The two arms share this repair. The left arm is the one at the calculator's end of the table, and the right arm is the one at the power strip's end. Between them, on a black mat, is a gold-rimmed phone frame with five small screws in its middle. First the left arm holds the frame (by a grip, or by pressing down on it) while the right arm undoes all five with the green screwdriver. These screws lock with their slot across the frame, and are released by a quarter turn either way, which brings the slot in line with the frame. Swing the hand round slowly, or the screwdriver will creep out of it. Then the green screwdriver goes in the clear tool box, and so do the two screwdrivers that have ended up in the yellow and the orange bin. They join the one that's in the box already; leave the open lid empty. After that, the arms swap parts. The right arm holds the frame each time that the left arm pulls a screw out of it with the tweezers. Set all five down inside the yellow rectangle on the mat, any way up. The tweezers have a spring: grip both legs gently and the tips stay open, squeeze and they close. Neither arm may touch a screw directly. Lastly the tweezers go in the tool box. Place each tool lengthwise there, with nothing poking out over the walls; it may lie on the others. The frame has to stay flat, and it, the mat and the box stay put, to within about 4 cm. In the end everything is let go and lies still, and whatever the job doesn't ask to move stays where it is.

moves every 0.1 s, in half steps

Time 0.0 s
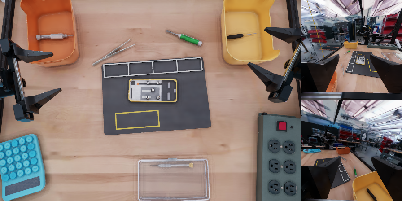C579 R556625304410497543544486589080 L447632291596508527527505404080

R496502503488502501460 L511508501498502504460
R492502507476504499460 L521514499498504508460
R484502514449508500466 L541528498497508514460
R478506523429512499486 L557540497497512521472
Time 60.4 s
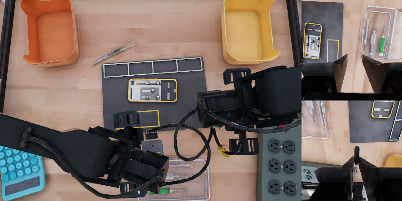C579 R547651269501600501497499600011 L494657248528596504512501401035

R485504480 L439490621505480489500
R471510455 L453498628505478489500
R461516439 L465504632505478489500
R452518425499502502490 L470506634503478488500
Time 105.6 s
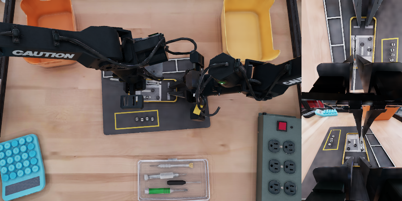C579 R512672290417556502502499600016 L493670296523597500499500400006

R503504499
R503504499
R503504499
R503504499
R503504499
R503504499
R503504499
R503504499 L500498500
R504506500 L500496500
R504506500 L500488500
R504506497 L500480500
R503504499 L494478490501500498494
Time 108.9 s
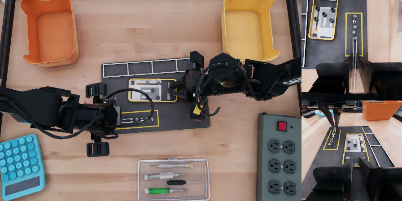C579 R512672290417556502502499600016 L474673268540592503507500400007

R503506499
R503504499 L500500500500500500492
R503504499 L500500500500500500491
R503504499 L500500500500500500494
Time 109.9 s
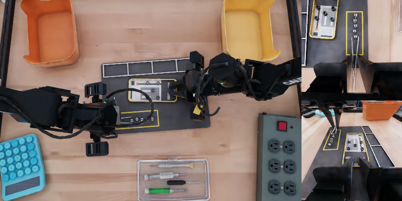C579 R512672290417556502502499600016 L474673268538592504507501400012

R503504499 L496478498499504506500
R503504499 L498478499500504504500
R503504499 L498486499500504504500
R503504499 L503492499
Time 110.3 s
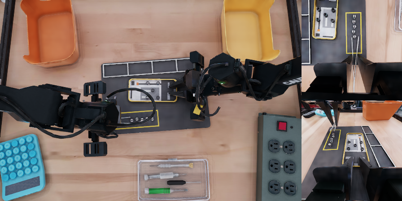C579 R512672290417556502502499600016 L473670268534594503505501400012

R504506500 L502496501
R503504499
R504506497
R504506497
R504506500
R504506500
R503504499
R503496499 L507490495
R503488499 L512484493
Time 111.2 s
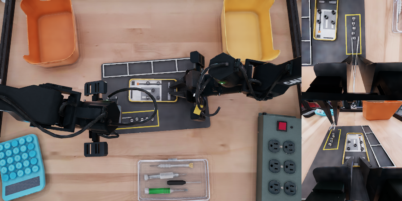C579 R513672290418557502502499600016 L474668267535594502504501400012

R504466500 L527470482
R506448501 L537464474
R529432501501500503534 L554468462500502500500
R551428500501500503534 L565480454
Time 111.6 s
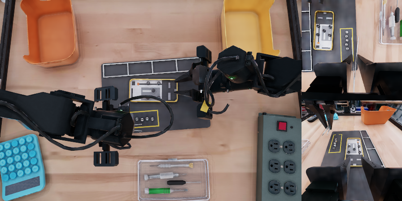C579 R517661290418557502502499600036 L483662261535594502503501400012

R567428499499500502522 L575490447501504498500
R572428499 L577496446
R556446499 L577496446499504497500
R537462498 L577496446498504499500
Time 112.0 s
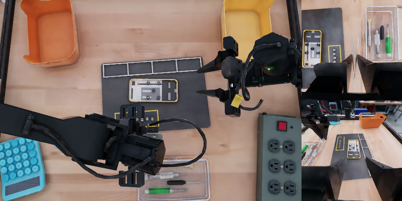C579 R528650290418557502503500600049 L496662252536593501501501400012

R516482499 L580496446500506500500
R504492500 L580498446
L575498447501504498500
L572496448499504497500
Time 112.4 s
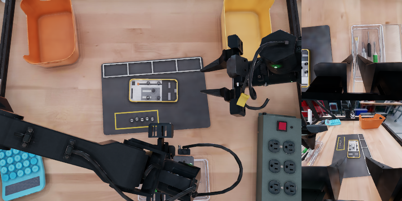C579 R530648290418557502503500600049 L514662240536593500497501400012

R498496499 L554498462
R498496499 L536500477500502500500
L514502489
L504502495
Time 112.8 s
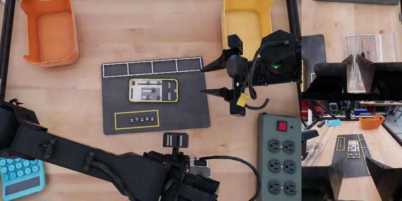C579 R530648290418557502503500600049 L521662235536593499496501400012

hold
hold
hold
hold
L499506502
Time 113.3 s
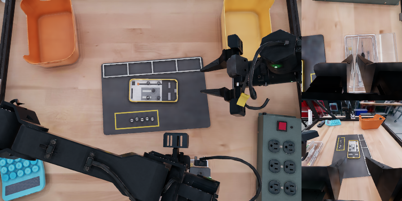C579 R530648290418557502502500600049 L521662235536593499496501400012

L500510500
L499520497
L497528496
L499530497
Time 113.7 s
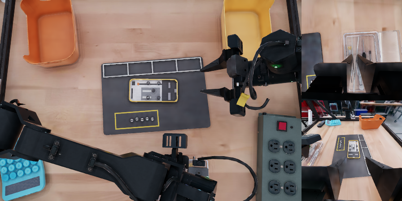C579 R530648290418557502502500600049 L520666235536593499496501400012

L500526500
L501516498
L498512499
L500504500
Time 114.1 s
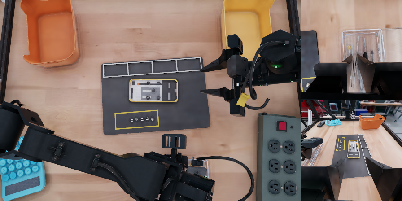C579 R530648290418557502502500600049 L520669235536593499496501400012

hold
hold
hold
L500500500499500502505
L500500500499500502505
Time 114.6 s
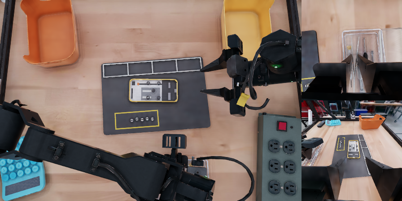C579 R530648290418557502502500600049 L520669235536593499496501400013

hold
hold
hold
hold
L498494499
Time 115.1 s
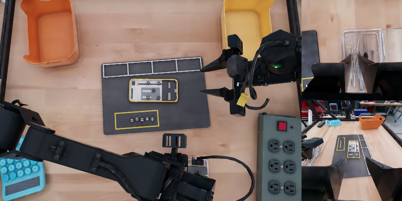C579 R530648290418557502502500600049 L520669235536593499496501400016

L498486499
L493470501
L489458504
L473448514501500498534
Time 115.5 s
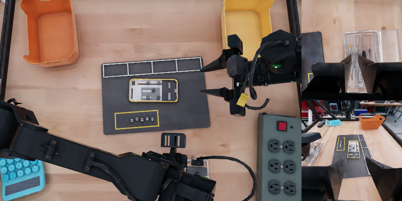C579 R530648290418557502502500600049 L518663236535593499496501400021

L456448525501500498534
L440450537500500500522
L432450543500500500505
L426450546
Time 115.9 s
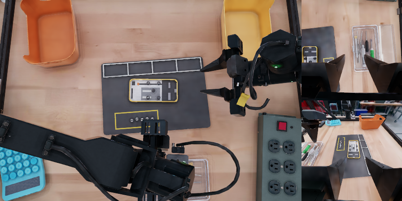C579 R530648290418557502502500600049 L507652243536593499496501400049

L425452544
L428454543
L433456541
L450468529
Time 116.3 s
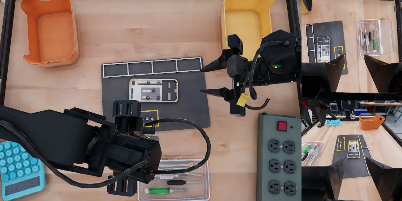C579 R530648290418557502502500600049 L493643251536593499496501400049

L466478519
L485492508
L496496503
hold
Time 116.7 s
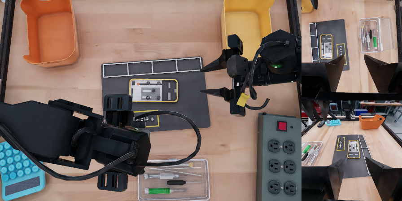C579 R530648290418557502502500600049 L490641253536593499496501400049

hold
hold
hold
hold
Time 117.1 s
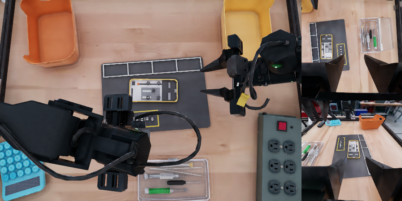C579 R530648290418557502502500600049 L490641253536593499496501400049

hold
hold
hold
hold
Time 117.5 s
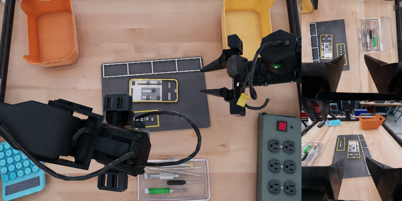C579 R530648290418557502502500600049 L490641253536593499496501400049

hold
hold
hold
hold
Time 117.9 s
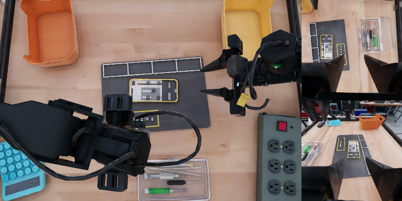C579 R530648290418557502502500600049 L490641253536593499496501400049

done
